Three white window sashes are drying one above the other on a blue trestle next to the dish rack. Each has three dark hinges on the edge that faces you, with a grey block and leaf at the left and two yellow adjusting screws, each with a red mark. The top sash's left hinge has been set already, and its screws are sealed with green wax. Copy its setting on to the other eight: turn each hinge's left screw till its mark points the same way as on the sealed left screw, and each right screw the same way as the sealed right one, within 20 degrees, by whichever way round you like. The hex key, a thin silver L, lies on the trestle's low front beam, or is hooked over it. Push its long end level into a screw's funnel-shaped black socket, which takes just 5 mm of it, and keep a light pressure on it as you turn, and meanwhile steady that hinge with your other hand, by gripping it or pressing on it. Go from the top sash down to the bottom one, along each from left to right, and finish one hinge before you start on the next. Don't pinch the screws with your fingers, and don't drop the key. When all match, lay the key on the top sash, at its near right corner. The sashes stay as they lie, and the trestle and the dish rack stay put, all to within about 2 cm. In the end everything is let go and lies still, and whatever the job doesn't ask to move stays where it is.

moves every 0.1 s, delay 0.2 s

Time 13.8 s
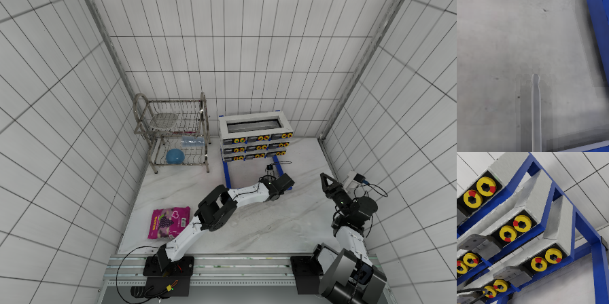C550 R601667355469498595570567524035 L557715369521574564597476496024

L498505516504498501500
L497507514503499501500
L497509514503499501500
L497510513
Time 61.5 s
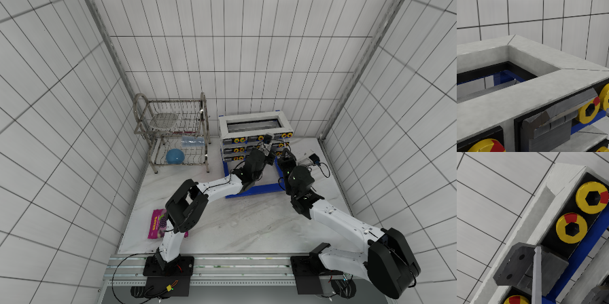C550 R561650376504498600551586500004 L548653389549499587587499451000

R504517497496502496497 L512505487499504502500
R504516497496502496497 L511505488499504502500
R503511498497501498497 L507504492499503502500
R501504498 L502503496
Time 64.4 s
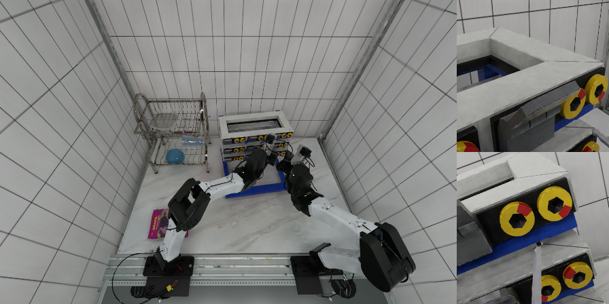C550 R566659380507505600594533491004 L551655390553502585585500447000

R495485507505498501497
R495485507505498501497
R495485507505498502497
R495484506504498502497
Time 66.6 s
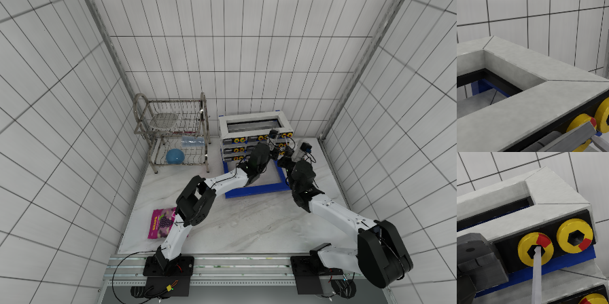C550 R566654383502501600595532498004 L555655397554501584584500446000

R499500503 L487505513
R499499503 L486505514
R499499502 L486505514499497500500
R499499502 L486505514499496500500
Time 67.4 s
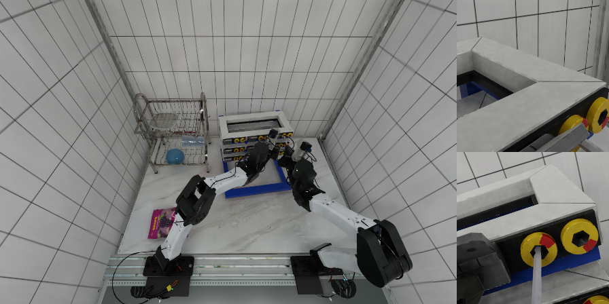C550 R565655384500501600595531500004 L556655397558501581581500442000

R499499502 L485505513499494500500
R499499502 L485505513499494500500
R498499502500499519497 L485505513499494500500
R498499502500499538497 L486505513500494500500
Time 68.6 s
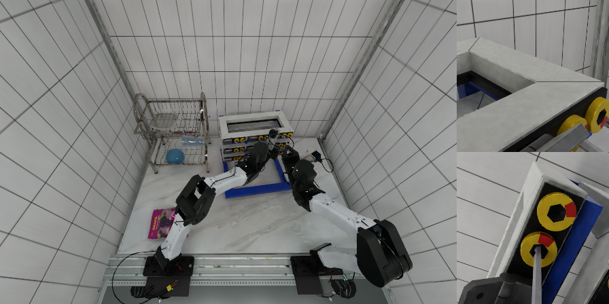C550 R565654384499501600529596499004 L556655397559501581581500441000

R500499497500500534497 L486505512500494500500
R500499492500500521497 L486505512499494500500
R504499485500499511497 L486505512499494500500
R509500479500498506497 L486505512499494500500
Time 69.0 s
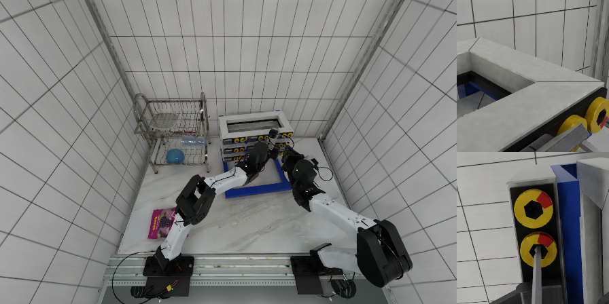C550 R565654384499501600484599499004 L556655397559501581581500441000

R518500478500495497497 L486505512500494500500
R523506483499492489497 L486505512499494500500
R518514491496493487497 L486505512499494500500
R510520496495491483497 L486505512500494500500
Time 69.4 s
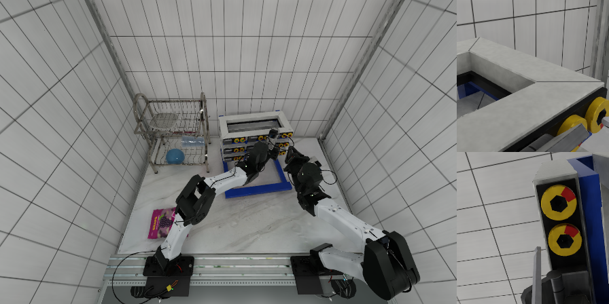C550 R569650380497496600479598503004 L556655397559501581581500441000

R504520499495490481497 L486505512499494500500
R504519499496491483497 L486505512499494500500
R502517499497494480497 L486505512499494500500
R496517500498495478497 L486505512499494500500
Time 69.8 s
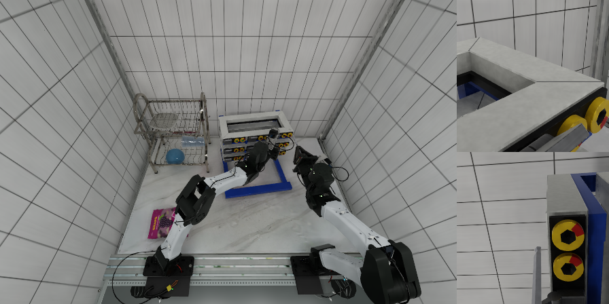C550 R576650380492497600492600503004 L556655397559501581581500441000

R495517502498497475497 L486505512500494500500
R497517505499499473497 L486505512499494500500
R499513506500500472497 L486505512499494500500
R500508506501500472497 L486505512499494500500
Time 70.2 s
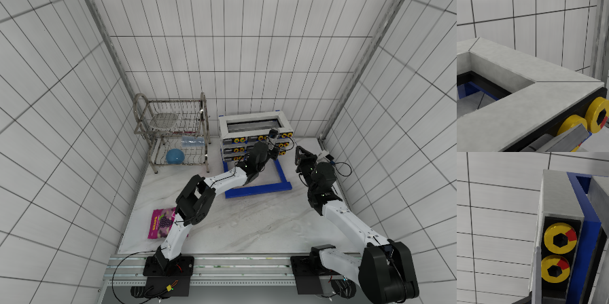C550 R575652380487499599512599503004 L556655397559501581581500441000

R500503505503500472497 L486505512500494500500
R500499505504500472497 L486505512500494500500
R501497505504500480497 L486505512499494500500
R501495504503500487497 L486505512499494500500
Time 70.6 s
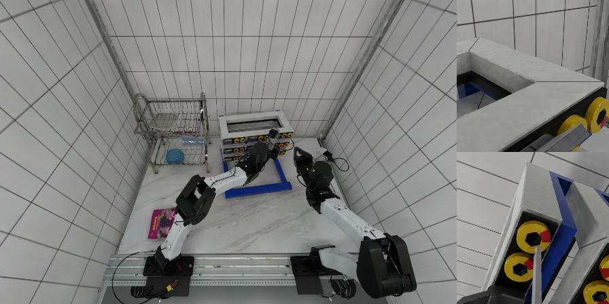C550 R575655382487503599537593503004 L556655397559501581581500441000

R501495503503500493497 L486505512500494500500
R501494502503500496497 L486505512500494500500
R501496501 L486505512499494500500
R501496500 L486505512499494500500
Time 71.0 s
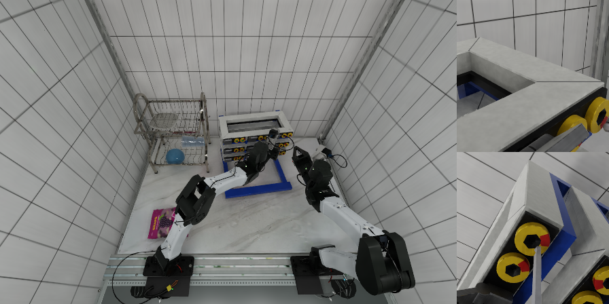C550 R574655383486503599549587504004 L556655397559501581581500441000

R501495500 L486505512499494500500
R501496500 L486505512500494500500
R501496500 L486505512500494500500
R501497500 L486505512499494500500
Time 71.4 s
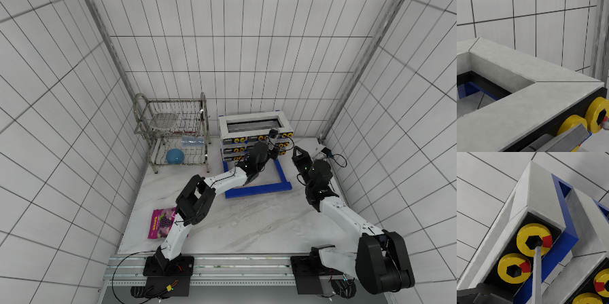C550 R574655384486502599550586505004 L556655397559501581581500441000

L486505512499494500500
L486505512500494500500
L486505512499494500500
L486505512499494500500
R499499503500500499497 L486505512500494500500
R499499506500500497497 L486505512500494500500
R499500507 L486505512499494500500
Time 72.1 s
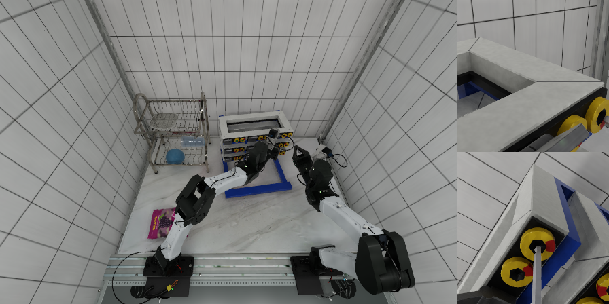C550 R575654384487501599550586506004 L556655397559501581581500441000

R499503506 L486505512499494500500
R499502506 L486505512499494500500
R499503506 L486505512499494500500
R499503505 L487505511499494500500
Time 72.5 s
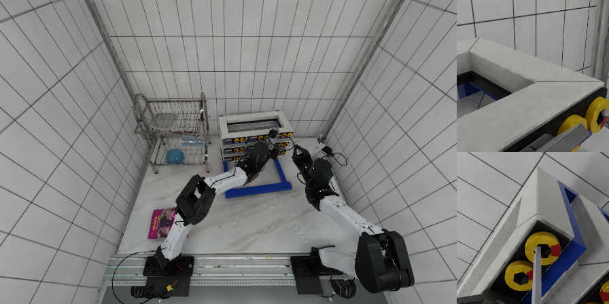C550 R575654384487501599552585506004 L556655397559501581581500441000

R499503504 L487505511499494500500
R499503504 L487505510499494500500
R499503504 L487505510499494500500
R499503504 L487505511499494500500
R499503504 L487505511499494500500
R500503501 L487505510499494500500
R500503497 L487505510499494500500
R501503493 L487505511499494500500
R501503490 L487505510499494500500
R502503488 L488505510499494500500
R502507489 L487505511499494500500
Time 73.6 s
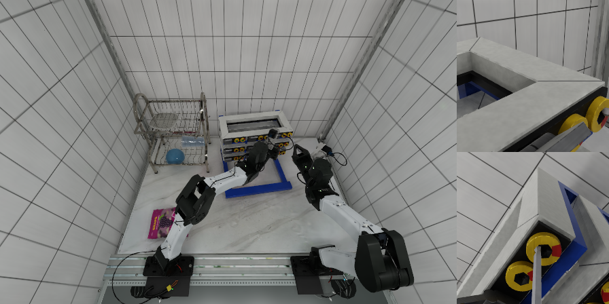C550 R575653384487500599552585507004 L556655397559501581581500441000

R501514493496500500497 L487505510499494500500
R501520497494500500497 L487505510499494500500
R500522500494500500497 L487505510499494500500
R500521502494500500497 L487505510499494500500
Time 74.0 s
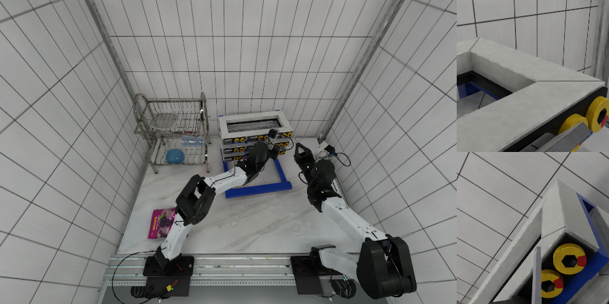C550 R575649382487496599552585511004 L556655397559501581581500441000

R500521504494500500497 L487505511499494500500
R499520504494500500497 L487505510499494500500
R499516503495500500497 L487505510499494500500
R500512502496500500497 L487505510499494500500
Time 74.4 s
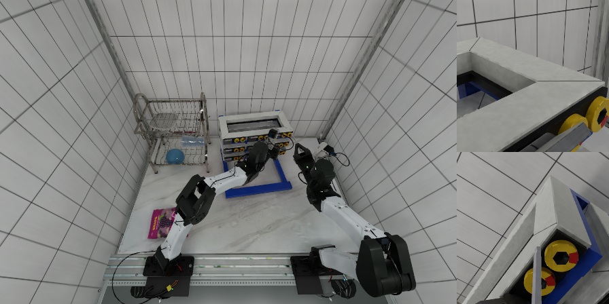C550 R575650383487497599552585509004 L556655397559501581581500441000

R499510502497500500497 L487505510499494500500
R500509501 L487505511499494500500
R500509501 L487505511499494500500
R500507500 L488505510499494500500
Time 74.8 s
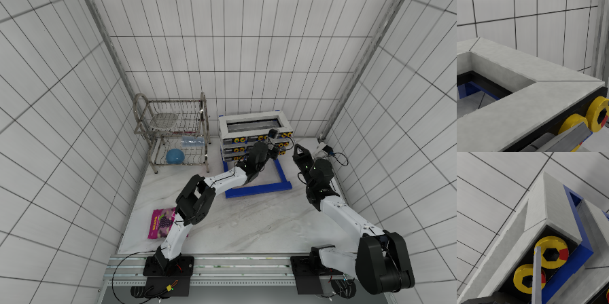C550 R575652384487499599552585508004 L556655397559501581581500441000

R500507500 L487505510499494500500
R500507500 L487505511499494500500
R500507500 L487505511499494500500
R500506500 L487505510499494500500
R500505500 L487505510499494500500
R500505499 L487505510499494500500
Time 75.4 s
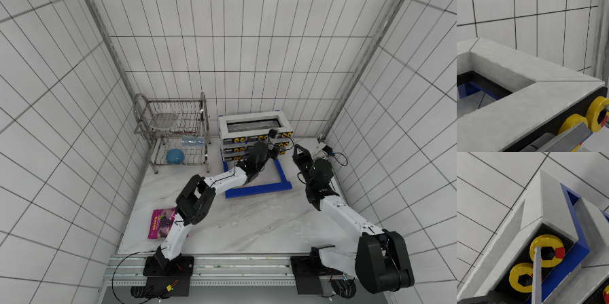C550 R575653384487500599552585507004 L556655397559501581581500441000

R500505499 L487505511499494500500
R500505499 L487505511499494500500
R500505499 L487505511499494500500
R500505499 L487505510499494500500
R500504500 L487505510499494500500
R500502500 L487505511499494500500
L487505510499494500500
L487505510499494500500
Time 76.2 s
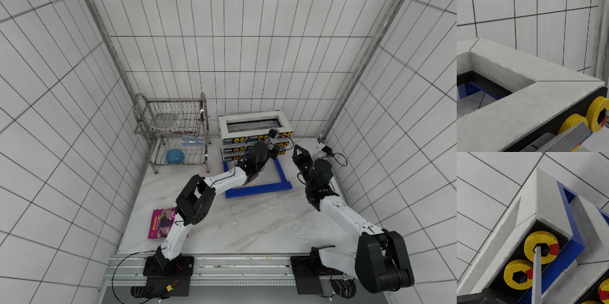C550 R575654384487501599553585506004 L556655397559501581581500441000

L487505510499494500500
R499501503 L487505511499494500500
R498502505500500499497 L487505510499494500500
R498501506 L487505510499494500500
R498497505 L487505510499494500500
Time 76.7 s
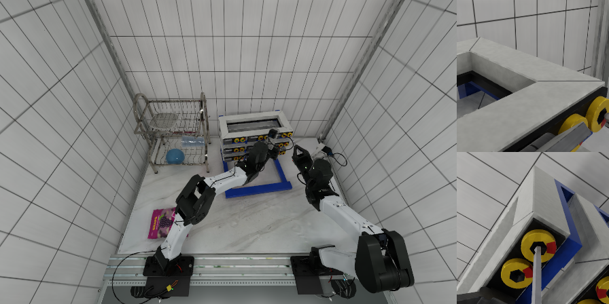C550 R575654384487501599552585506004 L556655397559501581581500441000

R499497506 L488505510499494500500
R499497506 L487505510499494500500
R498497506 L487505510499494500500
R498497506 L488505510499494500500
R498496505 L488505510499495500500
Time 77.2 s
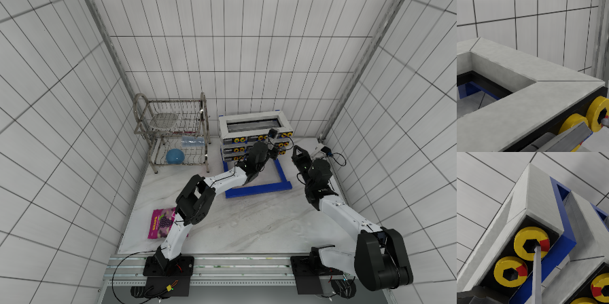C550 R575655385487502599553585505004 L556655397559501581581500441000

R499497505 L488505510499495501500
R499497505 L488505509499495501500
R499497505 L488505509499495501500
R498496505 L488505510499495501500
R499496501 L488505509499495500500
R500497497 L488505509499495501500
R501496493 L488505509499495501500
R500496489 L488505509499495501500
R501494488 L488505509499495501500
R501491491 L489505509499495501500
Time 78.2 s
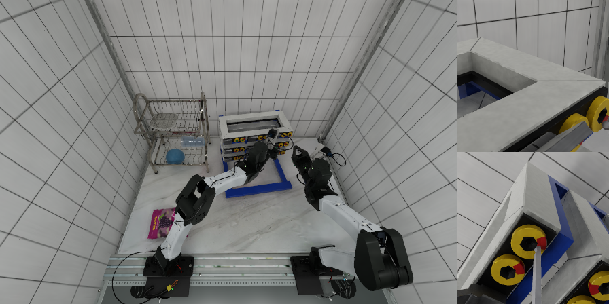C550 R575656384487503599553585504004 L556655397559500581581500441000

R500492495 L489505509499495501500
R499495499 L488505509499495501500
R499495501 L488505510499495501500
R499495503 L488505509499495501500
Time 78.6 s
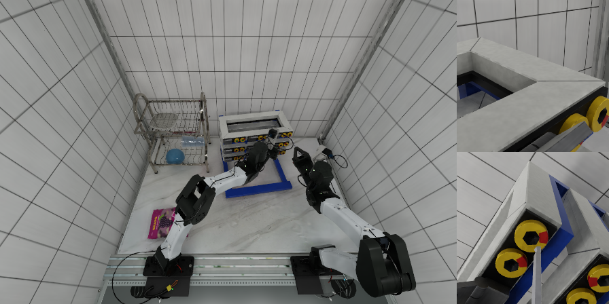C550 R575656382487503599553585505004 L556655397559500581581500441000

R499495505 L488505509499495501500
R499495506 L488505509499495501500
R498491506 L488505509499495501500
R499487505504500499497 L488505509499495501500
R499485504504500499497 L488505509499495501500
R499483503505500499497 L488505509499495501500
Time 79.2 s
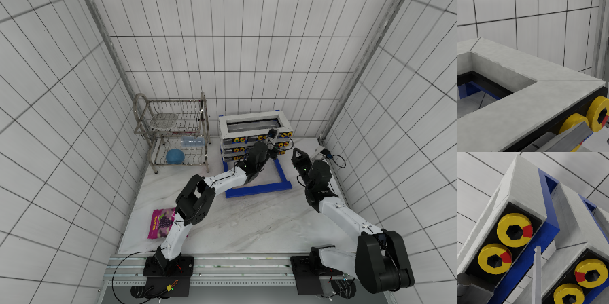C550 R575658383487505599553585503004 L556655397559500581581500441000

R499482503505500499497 L488505509499495501500
R499482503505500499497 L488505509499495501500
R499482503505500499497 L489505509499495501500
R499484503505500499497 L488505509499495501500
R499490502503500499497 L488505509499495501500
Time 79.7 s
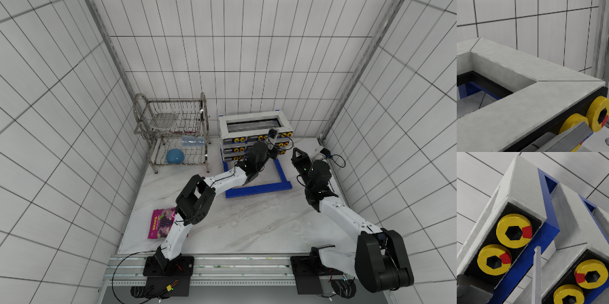C550 R575658384487505599553585503004 L556655397559500581581500441000

R499495501 L488505509499495501500
R500497500 L489505509499495501500
R500497500 L488505509499495501500
R500498500 L488505509499495501500
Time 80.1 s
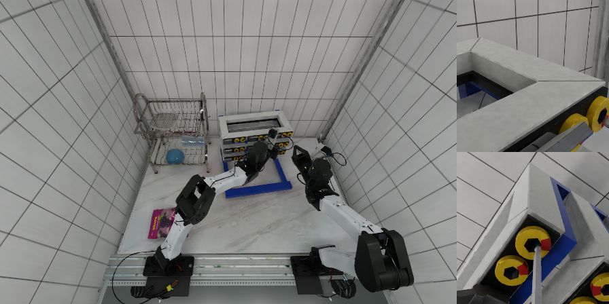C550 R575655384487503599554584505004 L556655397559500581581500441000

L488505509499495501500
L489505509499495501500
R499499503 L488505509499495501500
R498499505 L488505509499495501500
R499499505 L488505509499495501500
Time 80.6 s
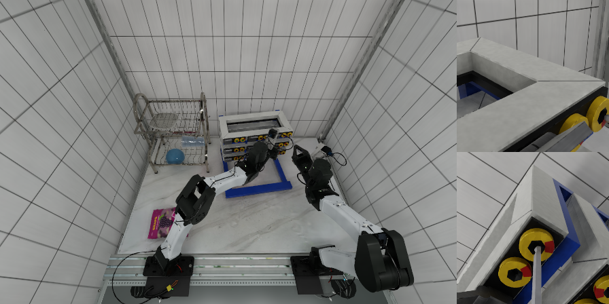C550 R575655385487502599554584506004 L556655397559500581581500441000

R499500504 L488505509499495501500
R499499504 L488505509499495501500
R499500503 L488505509499495501500
R500500502 L488505509499495501500
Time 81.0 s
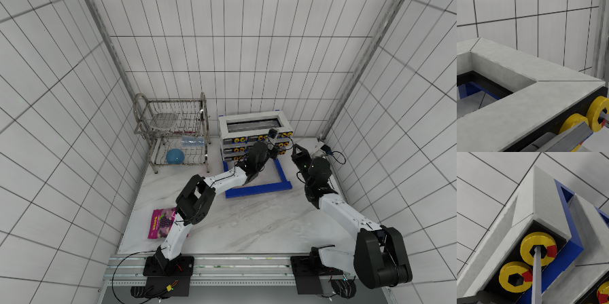C550 R574654386486502599554584506004 L556655397559500581581500441000

R500500502 L489505509499495501500
R499499502 L489505509499495501500
R500500502 L488505509499495501500
R500499502 L488505509499495501500
R499500502 L489505509499495501500
R499500502 L489505509499495501500
R500500502503500481497 L488505509499495501500
R500500502506500462497 L488505509499495501500
R500500502508500447497 L489505509499495501500
R500500502509500440497 L489505509499495501500
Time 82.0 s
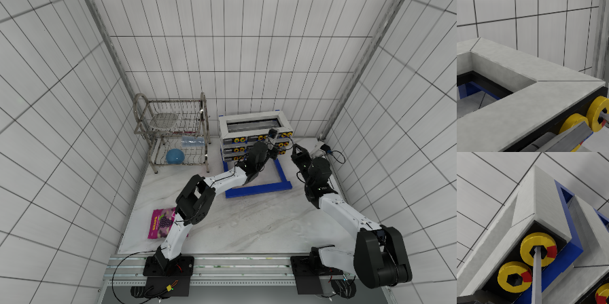C550 R574654386486502599560579507004 L556655397559500581581500441000

R500500502509500436497 L488505509499495501500
R500500502509500434497 L489505509499495501500
R500500502510500433497 L488505509499495501500
R501500502510500433497 L489505509499495501500
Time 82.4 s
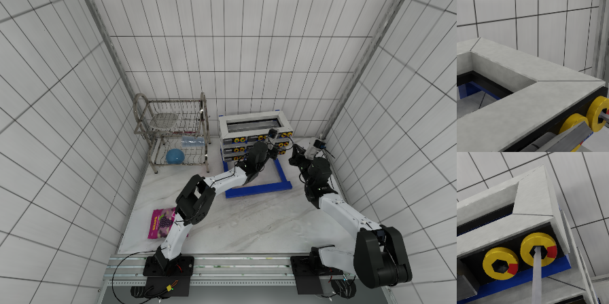C550 R574654386487502599590542511004 L556655398559500581581500441000

R501499502510500433497 L489505509499495501500
R500499502510500432497 L489505509499495501500
R500499502508500442497 L489505509499495501500
R500499502507500451497 L489505509499495501500
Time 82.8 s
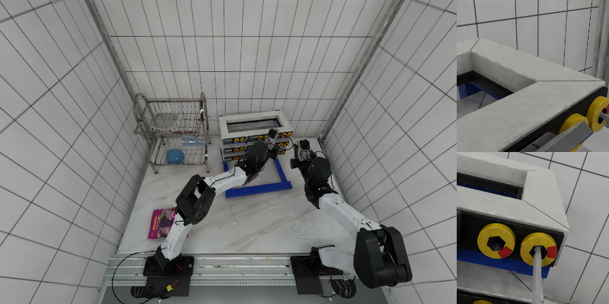C550 R575655386487502599597478513004 L556655398559500581581500441000

R500499502505500469497 L488505509499495501500
R499499502503500482497 L489505509499495501500
R499499502502500491497 L489505509499495501500
R500499502501500496497 L489505509499495501500
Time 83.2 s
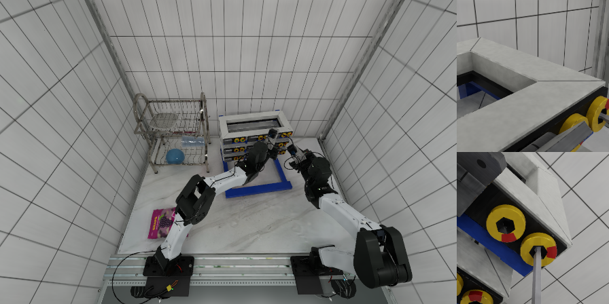C550 R575655386488502599571431510004 L556655398559500581581500441000

R500499502 L489505509499495501500
R500500502 L489505509499495501500
R500499502 L489505509499495501500
R500499502 L489505509499495501500
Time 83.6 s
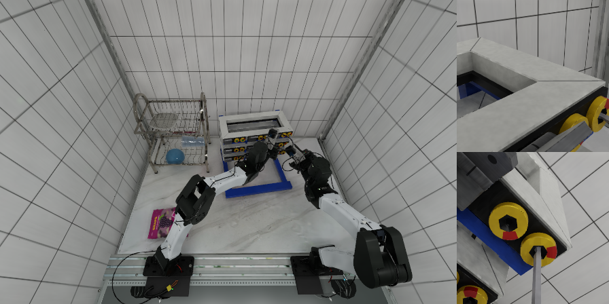C550 R575655386488502599567426510004 L556655398559500581581500441000

R500499497 L496503502499495501500
R501500492 L504500495499495501500
R501500481 L502501485499494501500
R501501471 L500501475499495501500
R490504465499500508497 L489505467499496501500
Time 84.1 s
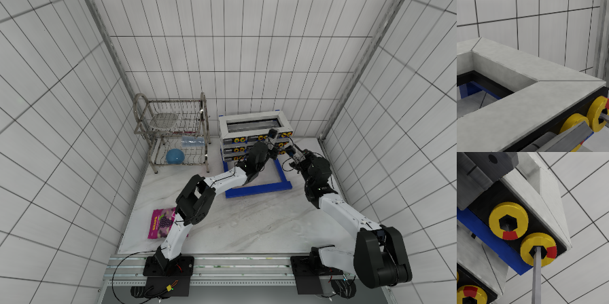C550 R575654386488502599567426510004 L556655397557500582582500443000

R477515466496500514497 L481500459500499500500
R477525478492500514497 L488493462
R477532485490502515497 L490484464503504496500
R477530489491504515497 L489475466506505493500
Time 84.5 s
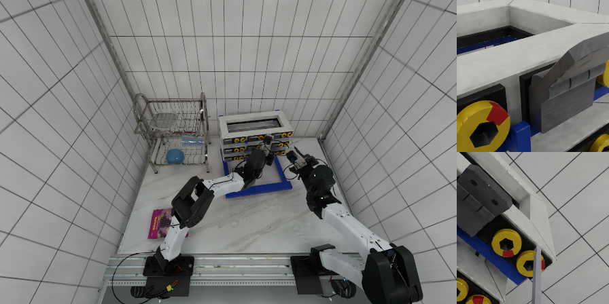C550 R569650376484495599571430508004 L547664394548507588588502452000

R468531487492504517497 L481475464506506493500
R479527491493504513497 L490470470506506493500
R496520495493505522497 L488470474506506493500
R508513497493506532497 L485474475506507493500
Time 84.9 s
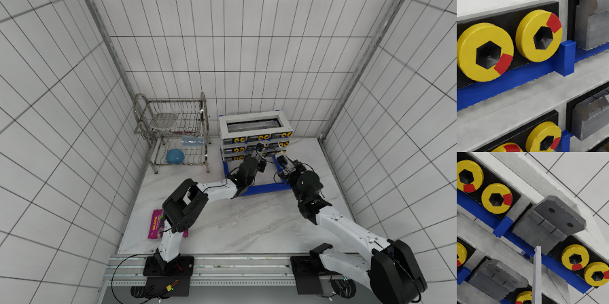C550 R559654373482498598578438513004 L539669390545509589589503455000

R508511498492504540497 L478482473505507494500
R507513498491503544497 L476483474505507494500
R505514497491501546497 L478481474506508494500
R504514497490501547497 L481481473506509494500
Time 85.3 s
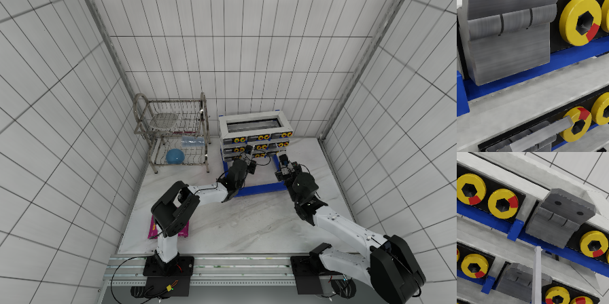C550 R557656372486499599592463513004 L524670388539508592592503461000

R489519495491501539497 L483481474506509494500
R475523493492501531497 L486482476506510494500
R462526492493501524497 L487484477506510494500
R475521494495502517497 L499482478506511495500
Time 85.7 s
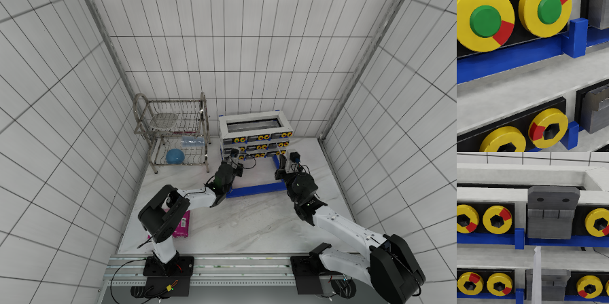C550 R555656372486499599599503514004 L510673386535508593594503465000

R480514495497505516497 L503482479505511495500
R478508495499505518497 L504481480505512495500
R466509493498504519497 L498484480505511495500
R475506495499503515497 L504483482505511495500
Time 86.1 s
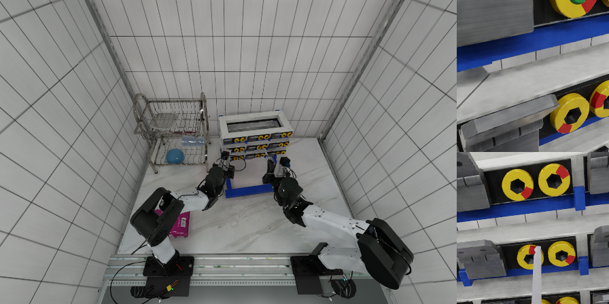C550 R543663370484502599597519515004 L500674385533507594594502467000

R478504497499505516497 L510483482505512496500
R476505498499505517497 L514482483505512496500
R465509496498503518497 L511483484505512496500
R475509496498503513497 L514483484505512496500
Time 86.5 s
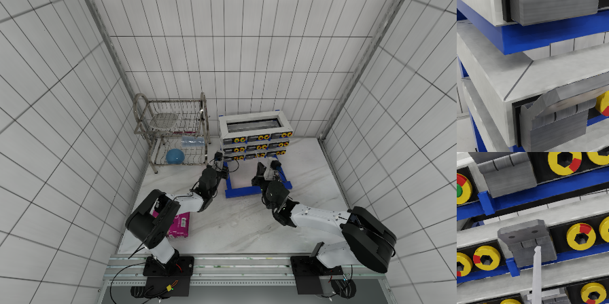C550 R532666369485501599594531514004 L494676384532506595595501468000

R477509499498503515497 L518482486505512496500
R477508501498504517497 L522481487505512497500
R474509501497503517497 L523481487505512497500
R476511501496502518497 L523481489504512497500
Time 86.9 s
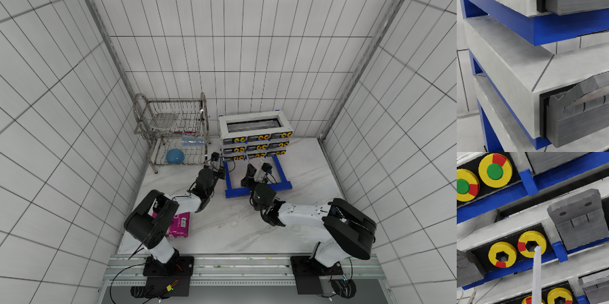C550 R522668369485500599589543513004 L491676385531506595595501468000

R483510503496502518497 L524481491504512497500
R486510504496502517497 L524482491504512497500
R491510504496501518497 L525482492504512497500
R495509504495501520497 L526483492504512497500
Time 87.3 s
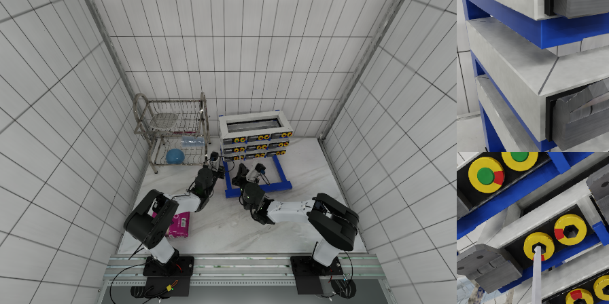C550 R513669370486500599581558511004 L490676385532505595595501468000

R498508505495500522497 L526484492504512497500
R499508507495500523497 L526485492504512498500
R500510508494500523497 L526486491503511498500
R500510508494500524497 L526485490504511498500
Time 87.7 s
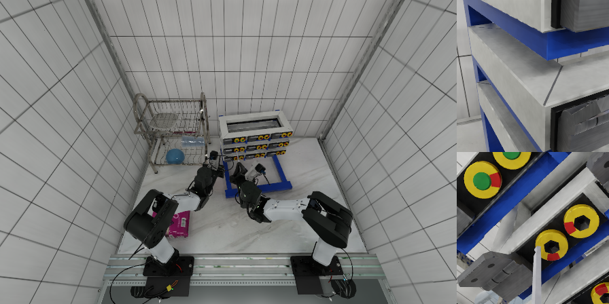C550 R511669372487499599567573510004 L490675386532505595595501468000

R501510507494500524497 L526485489503511498500
R500511506494499523497 L526486489503511498500
R499512505495499516497 L526486489503511498500
R499512505495499509497 L523487490503510498500
